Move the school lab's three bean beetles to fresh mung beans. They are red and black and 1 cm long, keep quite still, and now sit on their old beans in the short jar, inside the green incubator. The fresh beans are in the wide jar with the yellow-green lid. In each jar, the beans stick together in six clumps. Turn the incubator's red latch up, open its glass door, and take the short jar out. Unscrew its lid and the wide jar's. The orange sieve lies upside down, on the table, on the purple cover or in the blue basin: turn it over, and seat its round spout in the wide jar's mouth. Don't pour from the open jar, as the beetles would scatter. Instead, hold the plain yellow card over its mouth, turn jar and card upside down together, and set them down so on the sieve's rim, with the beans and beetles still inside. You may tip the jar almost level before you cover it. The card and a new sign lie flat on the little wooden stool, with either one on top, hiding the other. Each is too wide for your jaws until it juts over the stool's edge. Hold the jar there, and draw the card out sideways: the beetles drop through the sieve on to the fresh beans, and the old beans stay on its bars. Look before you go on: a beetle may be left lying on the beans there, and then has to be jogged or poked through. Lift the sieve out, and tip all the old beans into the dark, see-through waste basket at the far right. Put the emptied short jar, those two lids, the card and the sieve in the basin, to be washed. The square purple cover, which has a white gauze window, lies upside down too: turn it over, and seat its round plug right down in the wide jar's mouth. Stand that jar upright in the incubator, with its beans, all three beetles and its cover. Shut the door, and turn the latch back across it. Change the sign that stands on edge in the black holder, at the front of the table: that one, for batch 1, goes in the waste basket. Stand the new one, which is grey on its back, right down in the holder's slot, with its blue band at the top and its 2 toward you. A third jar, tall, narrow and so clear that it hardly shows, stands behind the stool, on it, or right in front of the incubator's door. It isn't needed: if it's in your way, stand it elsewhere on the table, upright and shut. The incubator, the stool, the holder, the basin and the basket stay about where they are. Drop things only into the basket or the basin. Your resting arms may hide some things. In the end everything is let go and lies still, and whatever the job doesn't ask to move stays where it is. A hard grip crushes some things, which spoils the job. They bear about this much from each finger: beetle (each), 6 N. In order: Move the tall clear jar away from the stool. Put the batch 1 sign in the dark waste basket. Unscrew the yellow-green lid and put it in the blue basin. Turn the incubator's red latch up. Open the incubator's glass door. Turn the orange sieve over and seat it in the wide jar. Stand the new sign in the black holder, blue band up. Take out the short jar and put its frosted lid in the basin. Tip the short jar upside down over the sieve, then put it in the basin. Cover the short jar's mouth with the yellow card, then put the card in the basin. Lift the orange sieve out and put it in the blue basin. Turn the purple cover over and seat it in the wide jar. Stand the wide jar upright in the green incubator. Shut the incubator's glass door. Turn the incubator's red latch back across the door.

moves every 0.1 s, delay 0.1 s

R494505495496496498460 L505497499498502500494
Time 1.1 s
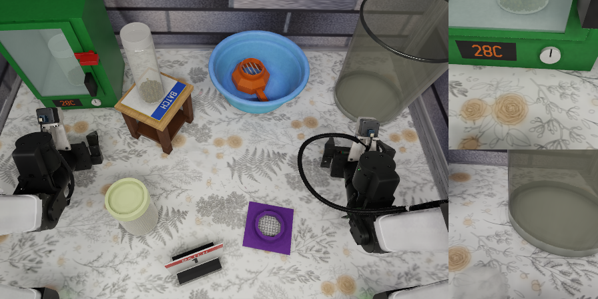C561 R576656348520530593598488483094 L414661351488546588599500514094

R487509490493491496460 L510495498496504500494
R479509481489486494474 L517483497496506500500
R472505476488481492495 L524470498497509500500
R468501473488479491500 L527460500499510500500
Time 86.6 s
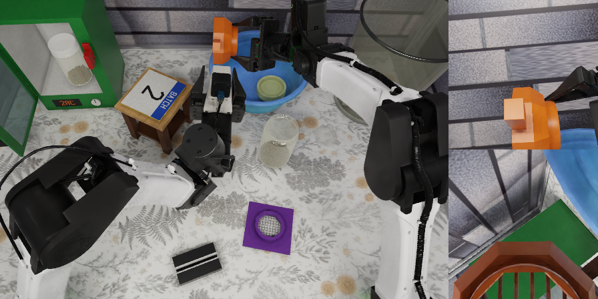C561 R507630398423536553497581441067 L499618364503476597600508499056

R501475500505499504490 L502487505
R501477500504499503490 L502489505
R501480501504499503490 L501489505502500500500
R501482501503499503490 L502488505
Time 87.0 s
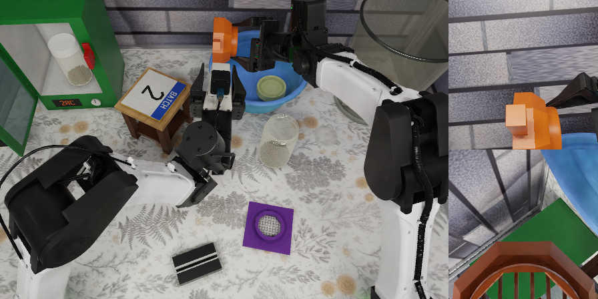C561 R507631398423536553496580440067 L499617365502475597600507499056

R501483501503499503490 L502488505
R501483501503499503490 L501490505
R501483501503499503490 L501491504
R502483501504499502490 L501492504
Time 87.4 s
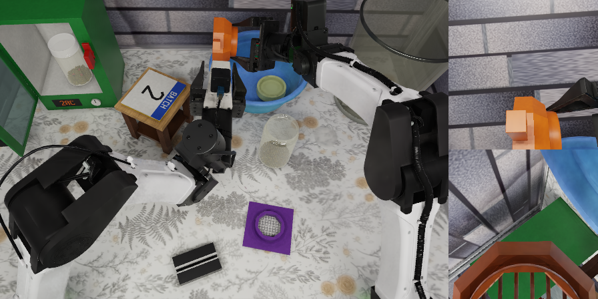C561 R507631398423536553495579439067 L499616365502474597600506500056

R502483501504499502490 L502492504
R502483501504500502490 L502492504
R501484501504500502490 L502493503
R501484501504500502490 L502496502
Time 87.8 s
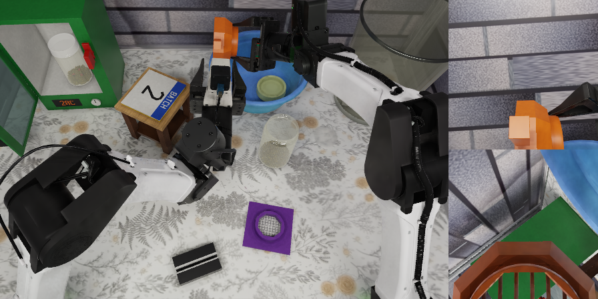C561 R507630398423535553495579439067 L499614366502474596600506500056

R500485501504499502490 L502498500
R500487500503500501490 L501498500
R500488500 L500498500
R499489500 L500498500
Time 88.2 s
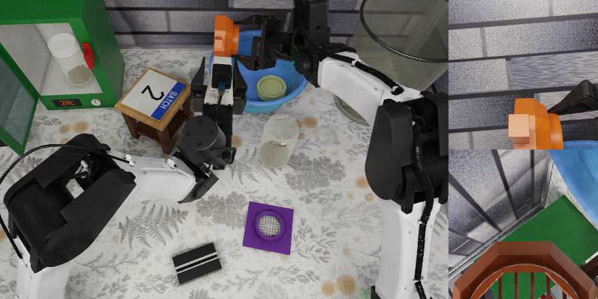C561 R507629398422534553495580440067 L499614366503474596600507499056

R499490500 L499497499
R500491500 L499498499
R499493500 L499498499
R499496501
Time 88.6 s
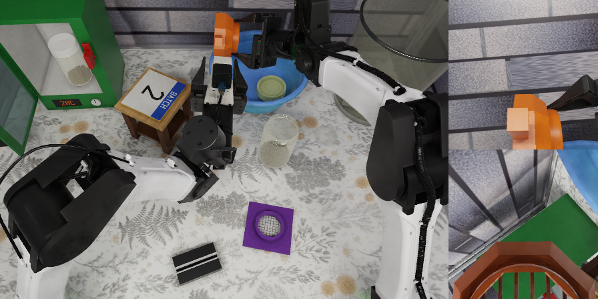C561 R507627398422533553494581441067 L499614366503474596600507499056

hold
hold
hold
hold
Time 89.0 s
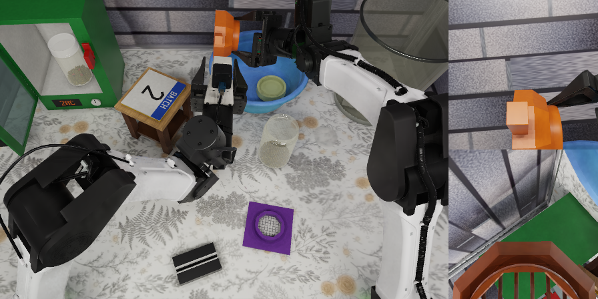C561 R507626398422532553494581442067 L499614366503474596600507499056

R500502500
R500503500
R500503500
R500503500
R500503500
R500503500
R500503500 L500499504499501499500
R500503500 L500500508499502498500
R500503500 L500497517498502499500
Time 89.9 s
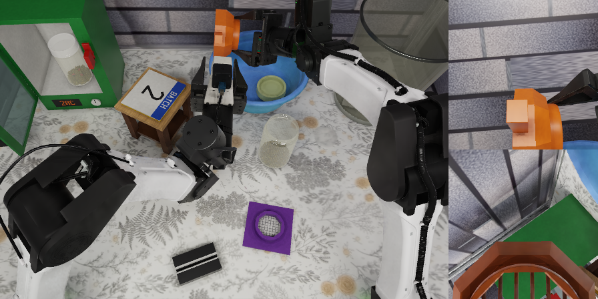C561 R507626399422532554494581442067 L499614366503474597600507499056

R500503500 L500494522499503498500
R500503500 L502494520499503499500
R500502500 L504498518499503499500
R500502500 L507502515498503501500
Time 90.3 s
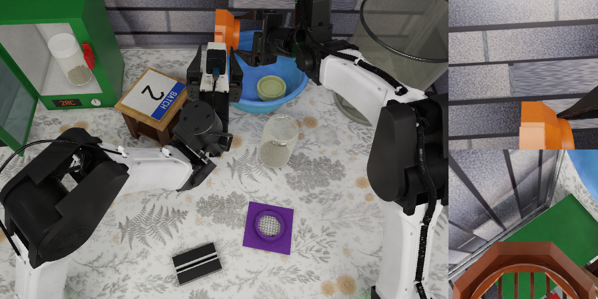C561 R507626399422532554494581442067 L497611372502473596600505499056

R500502500 L507503515
R500502500 L507506515
R500502500 L506510514497501501500
R500502500 L505510514498501501500
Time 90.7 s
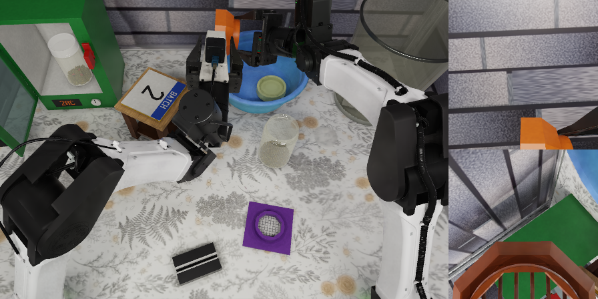C561 R507626399422532554494581442067 L497608375503472596600504498056

R500502500 L505511514498500501500
R500502500 L505515512498500502500
R500502500 L506518510497501503500
R499502499 L506520508496501503500
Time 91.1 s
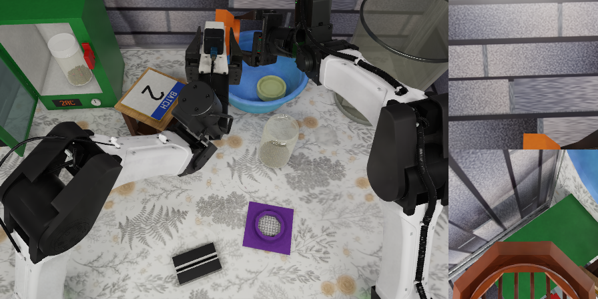C561 R507626399422532554494581442067 L497605377502471596600503499056

R499502500 L506520507497501503500
L506519507497501503500
L506519507497501502500
L505516506497501502500
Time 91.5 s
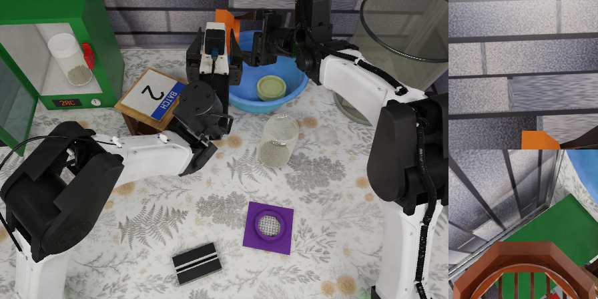C561 R507626398422532554494581442067 L498607378503472596600504498056

L503509503
L501501501
L500498500
L500498500
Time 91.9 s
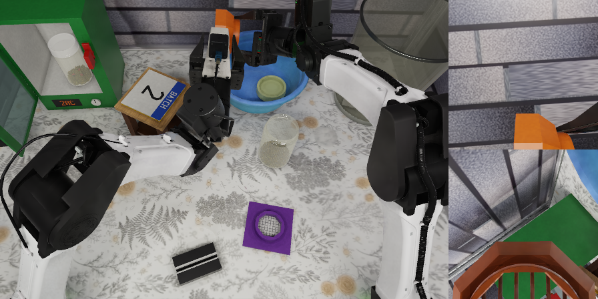C561 R507626398422532554494581442067 L499610379504474597600506497056

R500502500
R500502500
hold
hold
R500502500
hold
hold
R500502500
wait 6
L500499500500499500460
L500500500500499500460
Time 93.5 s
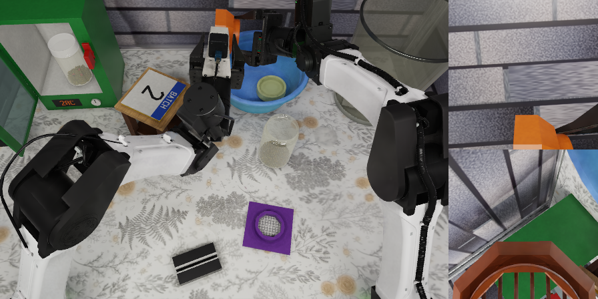C561 R507626399422532554494581442067 L499610379504474596600505497047

L500499500500500500462
L500500500500500500483
L500501500500500500487
L500500499500500500487
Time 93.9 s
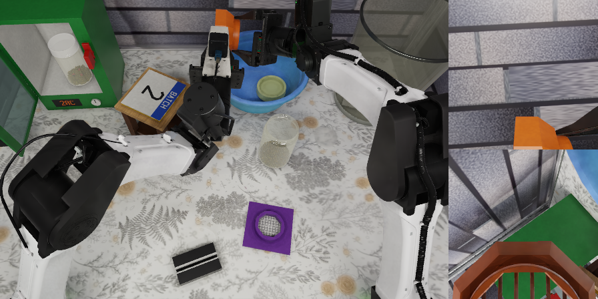C561 R507626399422532554494581442067 L499610379504474596600505497015

L500500499500500500487
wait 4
R500501500500499500521
R500501500500499500521
R501500499500499500518
R501499498
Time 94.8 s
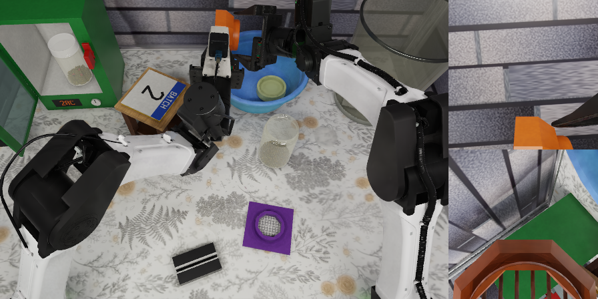C561 R507626398422532553494581442086 L499610379504474597600505498015

R508496493502499499500 L500498499
R515493489503499499500 L500497498501500500490
R525491484503498497500 L503491491505501503490
R533481481504498497500 L507483484508503505490
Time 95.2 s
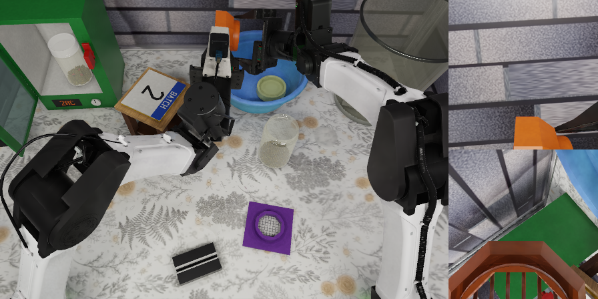C561 R508629397421533552495581441086 L499611379504475597600506497015

R535464486511497496500 L510479476511503510490
R533454492516496495500 L515477470513505515490
R529455496518495494500 L521479465513506519490
R527459498518495493500 L523479464513507521490
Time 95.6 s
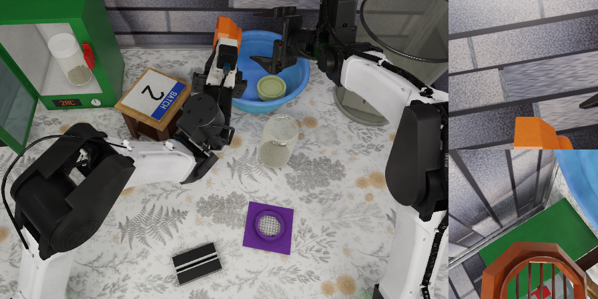C561 R519624396422532554499585448086 L501613374509472596598519496015

R524464499516496493500 L522477464514507521490
R522466499514496494500 L520475465514507521490
R516471497510497496500 L520475465514506521490
R510477496507498497500 L520476465514506521490
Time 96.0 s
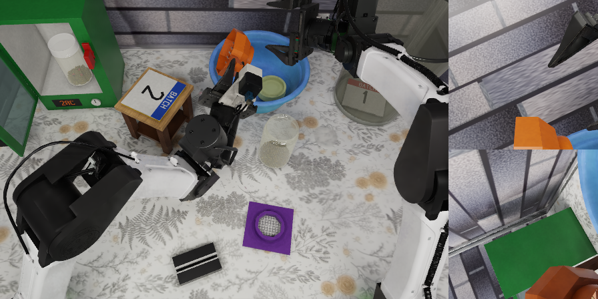C561 R526619398422529555505591459086 L509616366523471593590544491015

R505483495504499498500 L521479465513507521490
R503485494 L522482465512507522490
R503484495 L522484466512507522490
R503483495 L522485467511507523490
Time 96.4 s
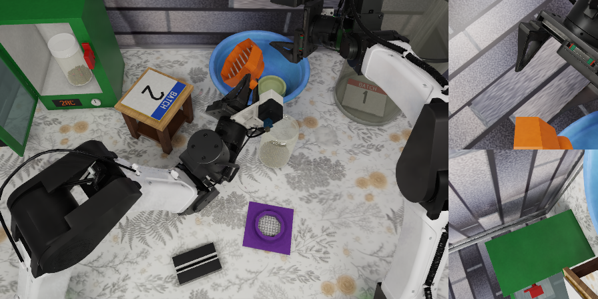C561 R527618398422529555507592462086 L516617357536472589576565489015

R503483495 L522488467511506524490
R503483495 L521490468510506524490
R503484496 L521491468510506524490
R502486497 L521492468510507524490
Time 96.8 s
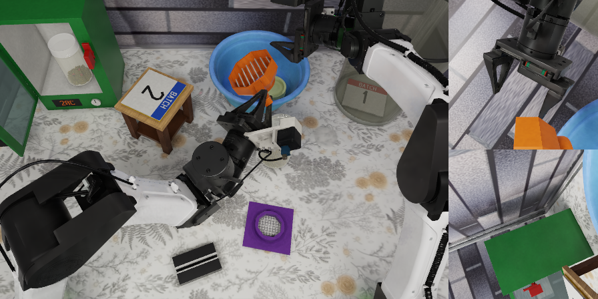C561 R528616398422529555508592462086 L523619348548477585556582490015

R501491499 L521492468510507523490
L521493468510506523490
R500504501 L521493468510506523490
R500505501 L520493469509506524490
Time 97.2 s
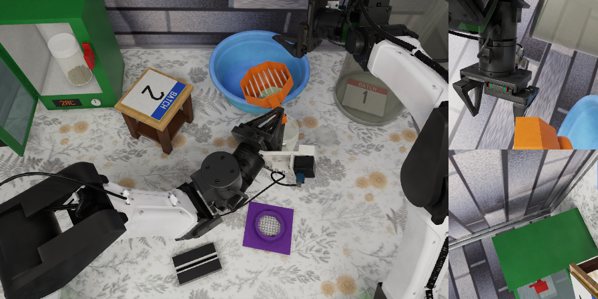C561 R528612397422528556508593465086 L530621339558485580534594493015

R500505501 L519488471510506522490
R500505501 L518483472510505519490
R500504501 L515490479508504515490
R500504501 L512495485506503510490
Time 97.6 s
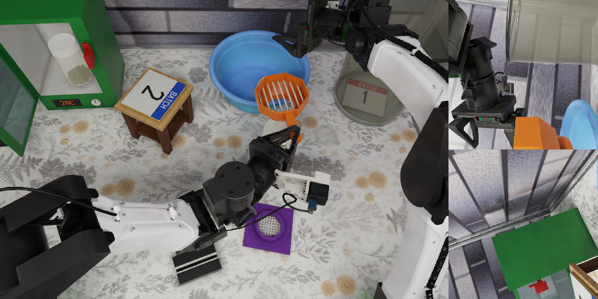C561 R528612397422528556508593465086 L536624330566495575510599498015

R500504501 L508496492505501506490
R500504500 L505495495504500503490
R500504501 L505493496504500501490
R500504500 L504496498502500500490
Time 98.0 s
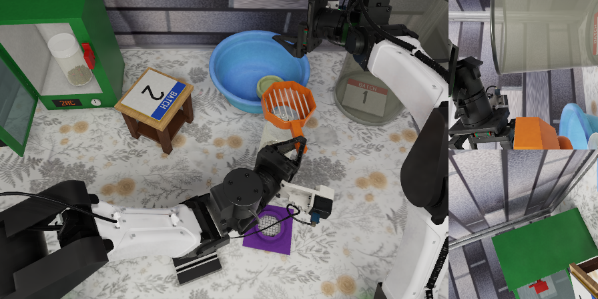C561 R528612397422528556508593465086 L538626327568499573501600500015

R500504500 L503498499
R500504500 L502501501
R500504499499500501500 L502504501500500499490
R500504499 L501505501
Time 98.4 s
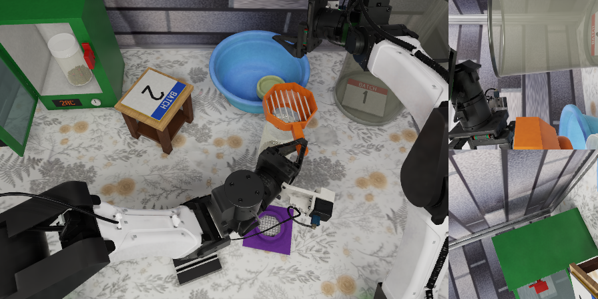C561 R528612397422528556508593465086 L539627326568500573499600500015

R500504499 L501502501
hold
L500497500
R500498500 L499495500
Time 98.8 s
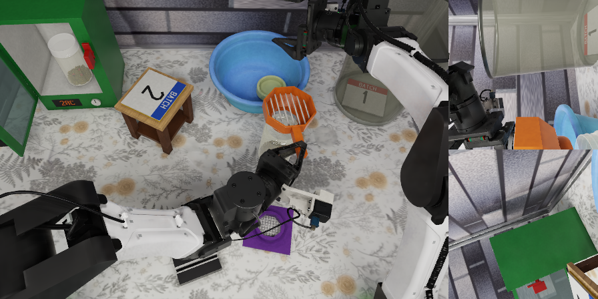C561 R528614397422528555507593463086 L539630326568502573497600500015

L499494500
L499495501
L500498500
L500500500
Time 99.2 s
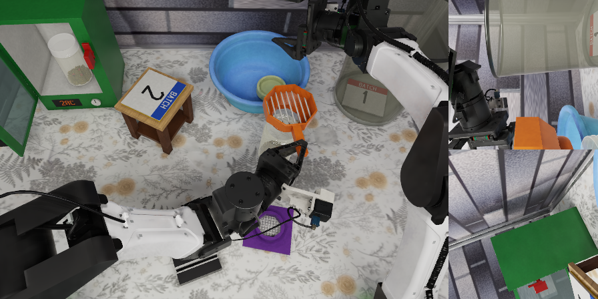C561 R528614397421527555507593464086 L539628326568499573500600501015

hold
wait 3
L499501500
L499503500
L499507500501500499490
